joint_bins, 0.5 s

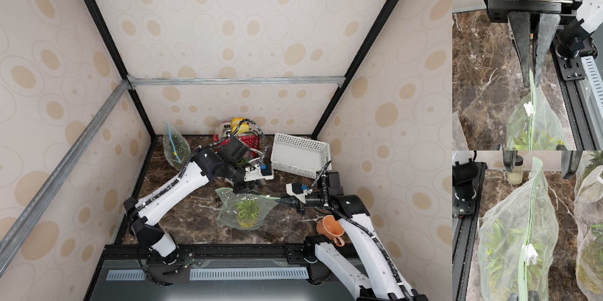R joints 7 45 48 -57 -61 -56, 147 -141 263, 16 91 -38, 99 -14 9, 8. L joints -52 91 102 -64 33 37, 164 -55 324, -12 -73 -67, -98 18 -1, 35. Camera -126 65 886, 64 -1 -77, -1 -100 0

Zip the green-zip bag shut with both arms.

128 128 128 128 128 128 0 118 129 107 155 122 119 96
